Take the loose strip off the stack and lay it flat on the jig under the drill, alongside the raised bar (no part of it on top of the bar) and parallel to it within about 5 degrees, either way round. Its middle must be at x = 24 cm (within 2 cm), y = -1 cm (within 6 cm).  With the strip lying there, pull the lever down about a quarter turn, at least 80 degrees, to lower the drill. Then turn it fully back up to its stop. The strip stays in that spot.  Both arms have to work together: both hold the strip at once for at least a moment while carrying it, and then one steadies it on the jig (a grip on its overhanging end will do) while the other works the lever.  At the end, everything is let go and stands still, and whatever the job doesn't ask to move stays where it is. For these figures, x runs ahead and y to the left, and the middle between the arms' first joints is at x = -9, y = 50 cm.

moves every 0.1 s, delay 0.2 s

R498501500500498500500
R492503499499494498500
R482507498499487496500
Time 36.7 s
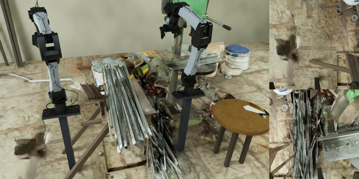C530 R556607622489588547597500523092 L365607575491588547596496526092

R470512495498478493500
R459517492498470491500
R450521488498463489500
R444525481498457487500
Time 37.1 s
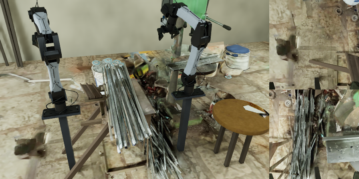C530 R550609621486589544593496537092 L365607575491588547596496526092

R439528473498451485500
R437531465498446484500
R435534456499442484500
R437537447500439484500
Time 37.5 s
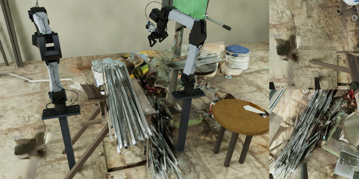C530 R531617614481592533566487574092 L365607575491588547596496526092

R440538438501436484500
R446540430501434485500
R453541423501433486500
R462542418501433486500
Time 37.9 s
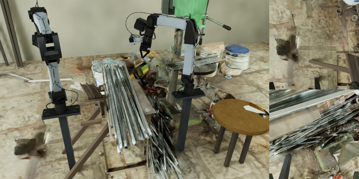C530 R510629596480596519505482598092 L365607575491588547596496526092

R471542415501433487500
R480541415501435488500
R490540417501438489500
R497537421501442489500
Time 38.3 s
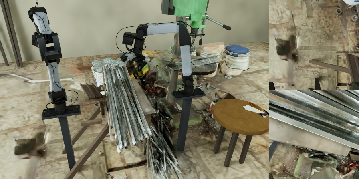C530 R497643568486599507438485577092 L365607575491588547596496526092

R504535427500446490500
R507532435500451492500
R511528445499458493500
R512523455499465494500
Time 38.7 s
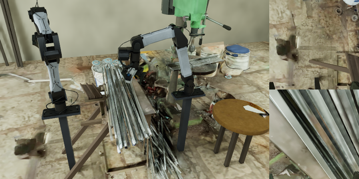C530 R496655542494600502404494527092 L365607575491588547596496526092

R511519465499472495500
R508514477499481496500
R505509487500489497500
R503506494500494498500
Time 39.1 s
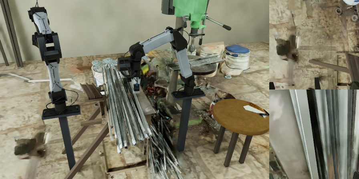C530 R499661528499600501400499492092 L365607575491588547596496526092

R502505496500496498500
R502504496499497499500
R502504496
R502504496
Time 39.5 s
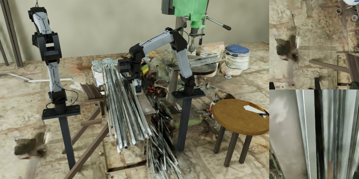C530 R499662527500600501401500487092 L365607575491588547596496526092

R502503496
R502503496
R502503496
R502503496
R502503496
R502503496
R502503496
R502502497
R501502498
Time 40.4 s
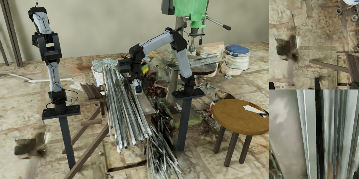C530 R499662526500600501401500485092 L365607575491588547596496526092

hold
hold
hold
R500504500501500499485
R501507500501500499485
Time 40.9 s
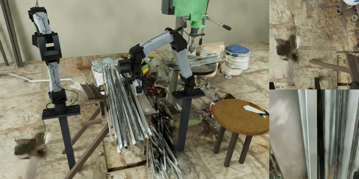C530 R500662526501600500401501485092 L365607575491588547596496526092

R501508500500500500493
R501508501500500500485
R502508501500500500485
R501506501500500500493
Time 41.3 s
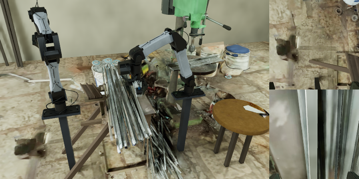C530 R500665526501600500401501484074 L365607575491588547596496526092

R502506501501500499487
R501506501500500500487
R500507501500500500493
R501508501501500500493
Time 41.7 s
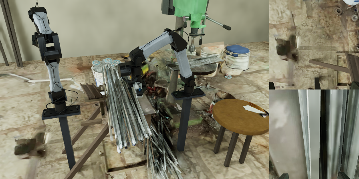C530 R500667526501600500401501484054 L365607575491588547596496526092

R500508501500500500494
R501508501
R501508501
R501508501
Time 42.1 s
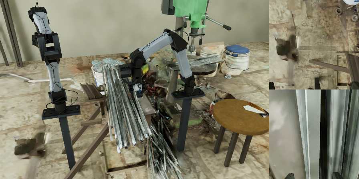C530 R500670526500600500401501484045 L365607575491588547596496526092

R501508501
R501509501
R500509501
R500508501
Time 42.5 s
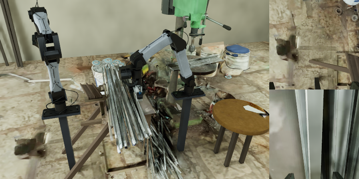C530 R500672526501600500401501484045 L365607575491588547596496526092

R501508501
R500500500
hold
R500499500
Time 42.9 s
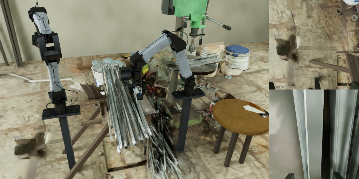C530 R500674526500600500401500484045 L365607575491588547596496526092

R500498500
R500497500
R499497500
R499499500500500501485
R499501500500500501485
R500501500500500500462
R501500501500500500469
R501500501500500500488
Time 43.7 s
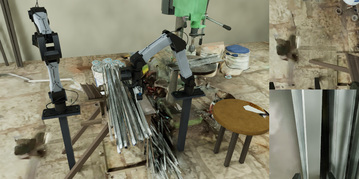C530 R500674526500600500401500484021 L365607575491588547596496526092

R502500501500500499488
R502500501500500499488
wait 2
R502488501
R501475501501500500490
R498461500502502501490
R488448497502504506490
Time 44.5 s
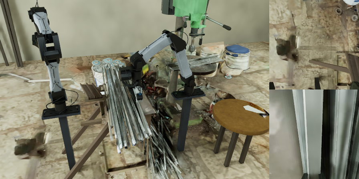C530 R502673526502600500401502484013 L365607575491588547596496526092

R483447498503505509490
R484453498503513509490
R486457498504520508490
R487464498504525508490 L508501501500504500500
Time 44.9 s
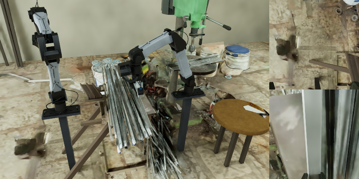C530 R503663524507600500401507485013 L365607575491588547596496526092

R487472497504527508490 L517503502500507500500
R489481499505529506490 L529506502500512500500
R490484500505530505490 L539506502502516500500
R490486503505529505490 L543503502504518501492
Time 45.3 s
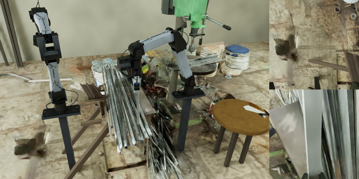C530 R502655521505600499400505505013 L368608575493589546597496523092

R492486505505528505490 L545501502504519501492
R492486506504522506490 L533500501503515500500
R493487509504522505490 L532502501503515500500
R494487511504523505490 L537503502503517500500
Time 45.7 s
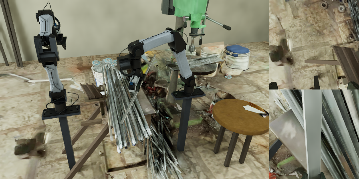C530 R501654520506600499405506530013 L382611576502588547600496504085

R494487511504519505490 L533501501503515500500
R496486516504521505490 L534501501503515499493
R498485521504523505490 L537502501503517499493
R499485521504520505490 L532502500503514499500
